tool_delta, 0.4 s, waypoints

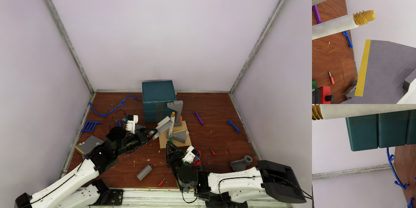R 64 667 302, -30 7 95, -8 99 -10, 21. L -13 602 333, 82 22 53, 36 -92 -16, 42. Camera 874, 0 77 64, 100 0 0

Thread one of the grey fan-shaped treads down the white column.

R500500500500501501499 L514522514498494544458
